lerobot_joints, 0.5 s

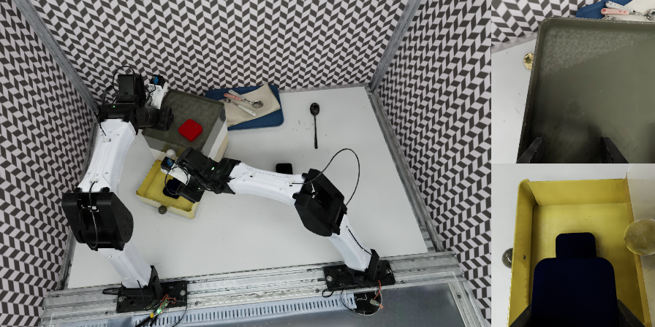R joints 58 126 105 -28 -3 -5, 300 195 103, 29 57 -77, 90 -44 1, 57. L joints -6 105 102 -48 9 12, 484 239 221, 59 -21 -78, -35 -94 -1, 43. Camera -116 29 942, 49 -3 -87, -9 -100 -2
{"right_j1.pos": 57.7, "right_j2.pos": 126.5, "right_j3.pos": 104.8, "right_j4.pos": -28.1, "right_j5.pos": -3.0, "right_j6.pos": -5.2, "right_grip.pos": 60, "left_j1.pos": -5.6, "left_j2.pos": 104.6, "left_j3.pos": 101.6, "left_j4.pos": -48.3, "left_j5.pos": 8.9, "left_j6.pos": 12.5, "left_grip.pos": 45}

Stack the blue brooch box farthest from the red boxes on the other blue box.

{"right_j1.pos": 57.1, "right_j2.pos": 131.8, "right_j3.pos": 110.2, "right_j4.pos": -27.7, "right_j5.pos": -5.0, "right_j6.pos": -6.6, "right_grip.pos": 17, "left_j1.pos": -5.6, "left_j2.pos": 106.7, "left_j3.pos": 100.7, "left_j4.pos": -50.5, "left_j5.pos": 8.5, "left_j6.pos": 12.7, "left_grip.pos": 47}
